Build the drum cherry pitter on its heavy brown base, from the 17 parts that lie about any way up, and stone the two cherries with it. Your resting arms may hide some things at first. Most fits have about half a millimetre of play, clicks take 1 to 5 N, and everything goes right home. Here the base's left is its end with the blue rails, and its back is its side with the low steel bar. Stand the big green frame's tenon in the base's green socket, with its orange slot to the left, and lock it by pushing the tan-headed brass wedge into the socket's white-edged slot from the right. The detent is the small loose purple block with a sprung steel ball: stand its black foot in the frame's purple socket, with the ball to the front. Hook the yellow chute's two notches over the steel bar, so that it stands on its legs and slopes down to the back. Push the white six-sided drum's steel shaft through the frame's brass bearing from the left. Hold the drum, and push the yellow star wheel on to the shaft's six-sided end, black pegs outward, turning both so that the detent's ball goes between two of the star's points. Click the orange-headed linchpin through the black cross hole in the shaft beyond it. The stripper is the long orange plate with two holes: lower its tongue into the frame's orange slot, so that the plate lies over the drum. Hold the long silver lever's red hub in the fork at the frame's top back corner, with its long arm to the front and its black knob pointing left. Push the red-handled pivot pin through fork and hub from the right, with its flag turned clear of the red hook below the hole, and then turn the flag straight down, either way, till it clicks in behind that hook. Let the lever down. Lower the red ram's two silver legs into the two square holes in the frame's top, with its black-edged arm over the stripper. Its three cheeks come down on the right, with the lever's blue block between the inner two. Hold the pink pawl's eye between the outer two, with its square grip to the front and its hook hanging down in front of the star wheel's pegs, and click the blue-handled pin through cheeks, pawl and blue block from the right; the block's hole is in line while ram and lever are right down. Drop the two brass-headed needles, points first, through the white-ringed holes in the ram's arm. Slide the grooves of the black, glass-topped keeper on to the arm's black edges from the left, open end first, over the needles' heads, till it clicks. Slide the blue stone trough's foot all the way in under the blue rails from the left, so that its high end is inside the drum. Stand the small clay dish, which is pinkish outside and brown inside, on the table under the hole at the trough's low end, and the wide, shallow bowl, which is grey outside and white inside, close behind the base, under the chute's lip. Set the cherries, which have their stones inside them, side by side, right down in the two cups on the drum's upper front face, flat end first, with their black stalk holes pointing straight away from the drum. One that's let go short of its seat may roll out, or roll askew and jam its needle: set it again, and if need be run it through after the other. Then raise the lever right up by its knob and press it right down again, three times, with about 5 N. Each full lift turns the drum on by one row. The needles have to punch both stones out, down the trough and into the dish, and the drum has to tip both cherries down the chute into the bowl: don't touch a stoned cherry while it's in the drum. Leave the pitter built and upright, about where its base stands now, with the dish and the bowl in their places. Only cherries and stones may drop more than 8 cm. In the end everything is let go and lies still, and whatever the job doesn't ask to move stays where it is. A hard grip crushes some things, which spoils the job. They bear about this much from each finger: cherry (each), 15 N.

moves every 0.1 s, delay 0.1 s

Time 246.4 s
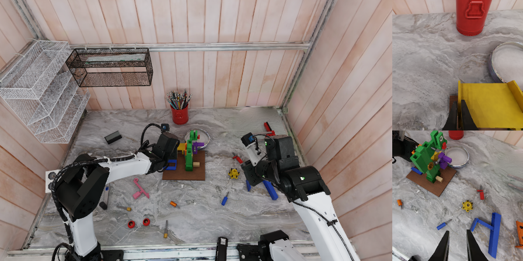C551 R543657339467575557586499552019 L466700389504564577600498496003

L492528486493497508497
L494521490494498507497
L496515494496499505497
L498510497498500504497
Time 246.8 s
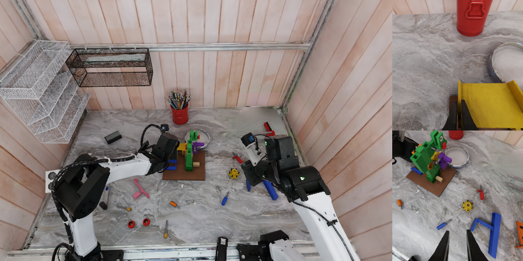C551 R543657339467575557586499552019 L466701389504563577600497497003

L499505500500500503497
L499505500
L499506500
L499506500
L499506500
L499506499
L499506499
L499506499
L499506500
L499506499
L499505500
L499505500
L499506499
L499506499
L499506500
L499506500
L499505500
L499505500
L499506500
L499506500
L499505500
L499505500
L499506500
L499506500
L499506500
L499505499
L499502499
L500499498
L500499499
L499500499
hold
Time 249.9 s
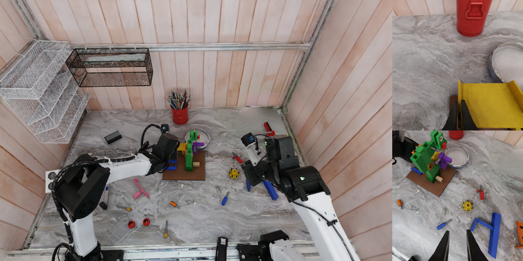C551 R543657339467575557586499552019 L466700388504563578600498497003

hold
L499503498498500502497
L499506497498500502497
L498507497497500502497
L498510496497500503497
L498512495496500503497
L497513495496500503497
L497516495496500503497
L497519494496500503497
L497520494496500504497
L496522493495501504497
L495525491493501505497
L494527490492501506497
L494528490492501506497
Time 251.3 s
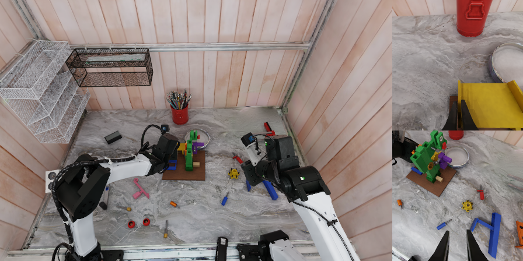C551 R543657339467575557586499552019 L466701388504562578600498497003

L493530488491501507497
L492532487490501507497
L491534485489501508497
L491534485489502508497
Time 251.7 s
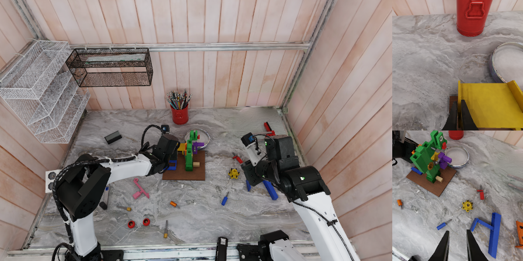C551 R543657339467575557586499552019 L466701389504563578600498497003

L490536484488502509497
L490537482487502509497
L489540481487502510497
L489539481487502510497
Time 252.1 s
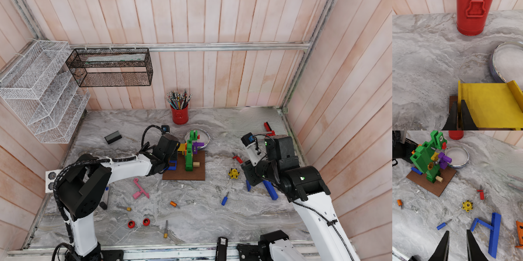C551 R543657339467575557586499552019 L466702389503563578600498497003

L488540480486502510497
L487542478485502511497
L486544477485503512497
L486545476484503512497
L485547475483503512497
L484549473482503513497
L483552472481503514497
L483552472481503514497
L482554470480503515497
L481557468479503515497
L480559467478504516497
L479559466478504516497
L500500500500500500497
hold
L499502499
L499504498
L498503497498500501514
L497502496498500501512
L495499485496501503510
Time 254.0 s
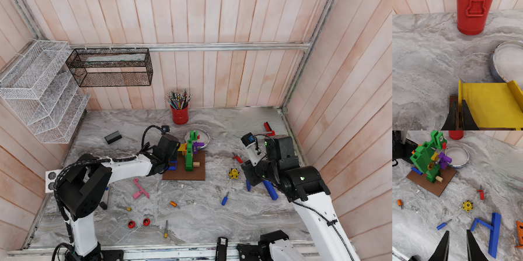C551 R543657339467575557586499552019 L466702388503563577600499497015

L495494475495502505500
L495489465490512511500
L497485460486521517500
L495491465479534523540
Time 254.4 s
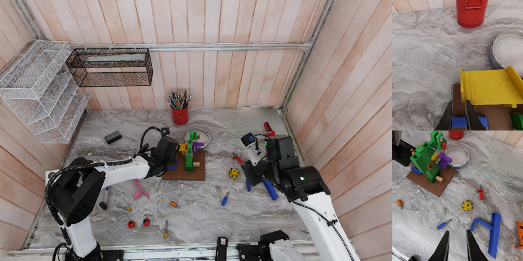C551 R543657339467575557586499552019 L465699381503568573599507489015

L494500470474544526540
L494505476472552524535
L490506479471555520514
L491505479473559513508
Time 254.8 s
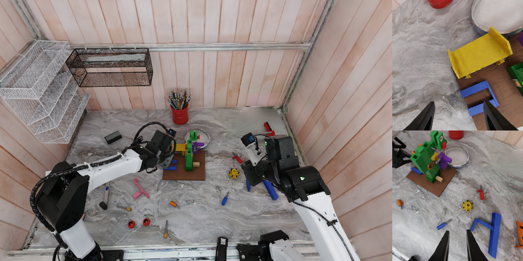C551 R543657339467575557586499552019 L462697375511585551582522447067

L495506478474562507500
L497510478477563499500
L498511477479564493500
L498511481484558485500
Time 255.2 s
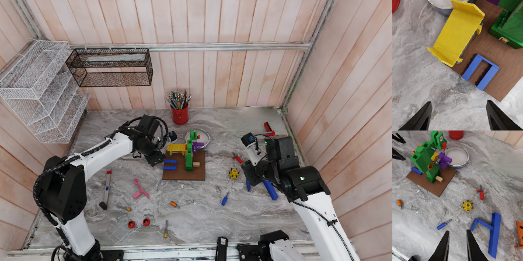C551 R543657339467575557586499552019 L457697374525594522540511409067

L499509485489553479500
L505514489493537480500
L511517494496523484500
L516515494497512489500
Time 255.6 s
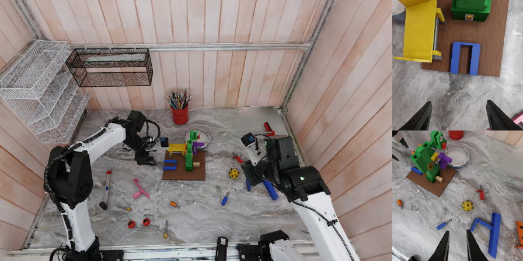C551 R543657339467575557586499552019 L454702374541591502504500400067

L517512494497506492500
L514509494496503494500
L512507494496502494500
L510506495495501494500
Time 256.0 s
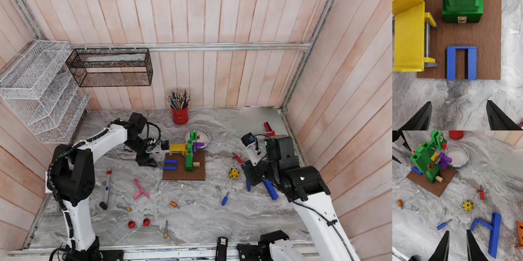C551 R543657339467575557586499552019 L456704373543590501500501400067

L508505495495501494500
L508505495495501495500
L508505495495501495500
L508505495495501495500
L508504495496501495500
L508504495496501495500
L507504495496501495500
L507504494495501495500
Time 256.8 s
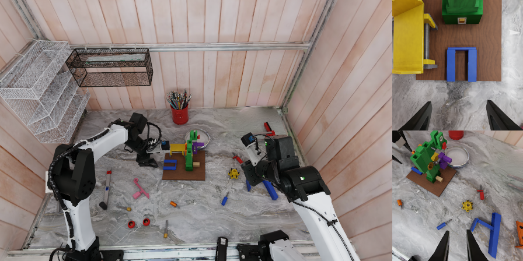C551 R543657339467575557586499552019 L456705373543590501499501400067

L507504494495501495500
L507504494495501495500
L507504494495501495500
L507504494495501495500
L506503495496500496500
L505502497497500497500
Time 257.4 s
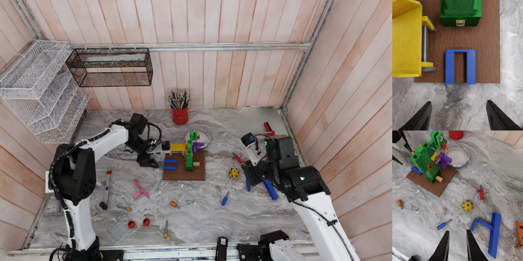C551 R543657339467575557586499552019 L458706373545589498499499400067

L503500498
L502500499
hold
hold
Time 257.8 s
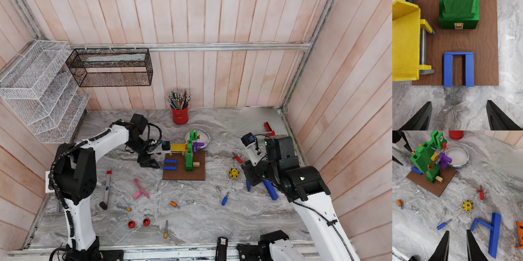C551 R543657339467575557586499552019 L458705373547588498498498400067

L506507501
L510513502500499498500
L512516503
L509512502
L508509503
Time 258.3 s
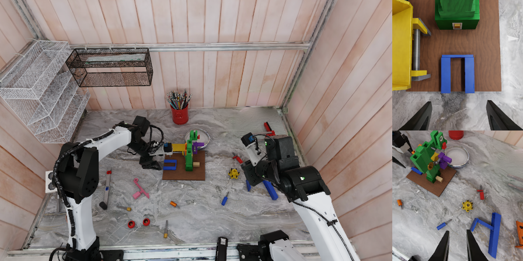C551 R543657339467575557586499552019 L460710372547588496498497400067

L507507503
L508509502
L508510500
L507510498498498499500
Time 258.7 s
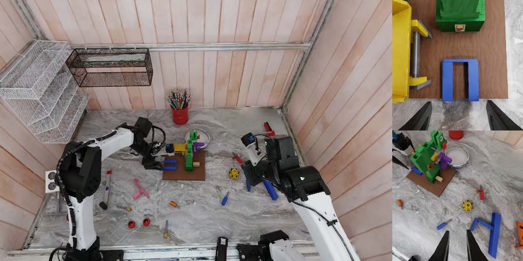C551 R543657339467575557586499552019 L462712373548588497498498400067

L506509497
L505507497498499500500
L504505498
L503503499
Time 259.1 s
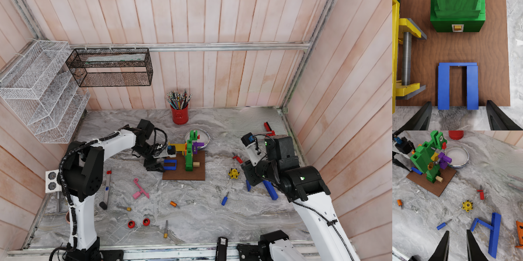C551 R543657339467575557586499552019 L463714372548588496498496400067

L502501500
hold
hold
L501500501500499499469
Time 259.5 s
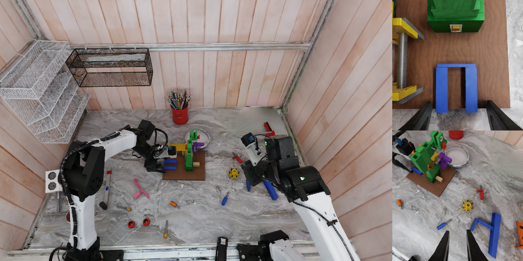C551 R543657339467575557586499552019 L464714372548588496498496400067

L501500501500499500469
L501501500500499500482
L501501499499499500487
L501501498499499500486
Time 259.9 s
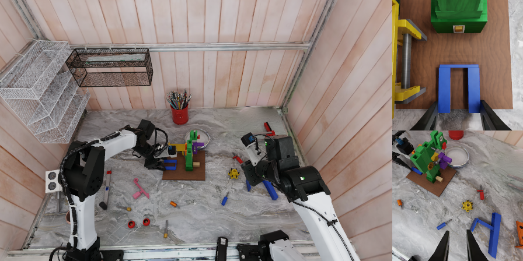C551 R543657339467575557586499552019 L464714373548588497498497400050

L500501498499499500486
L500501498
L500501498
L500501498
L500501498
L500501498
L500501498
L500501498
L500501498
L501497494498501499490
L501493490498504498490
L503495479494506498490
L505497471491509498490
L505498470491510498490
L505498470491511498490
L505498470491513498490
L505499469490516498490
L506499468490519498490
L506499467490521498490
L506499465490522498490
L506499464490523497490
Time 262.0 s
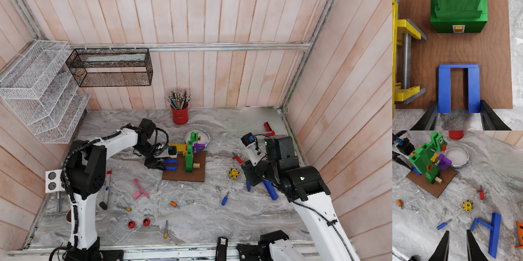C551 R543657339467575557586499552019 L464714373547588493490497401050

L506499463490524497490
L506499463490525498490
L507499462490526498490
L507498462490527498490
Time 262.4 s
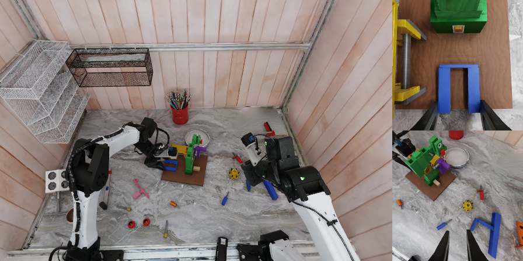C551 R543657339467575557586499552019 L465714372546588487479496402050

L507498461490527498490
L507498461490526498490
L506498461490525499490
L506498462490525499490
